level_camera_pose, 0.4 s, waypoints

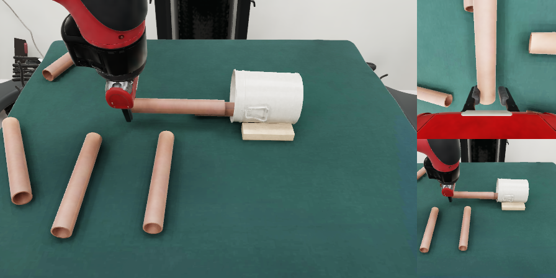R -123 362 473, 0 95 31, -1 31 -95, 26. Camera 404, 2 68 73, 100 -3 0
R469590368500595531499531405026

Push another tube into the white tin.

R488590368500595531499531405014
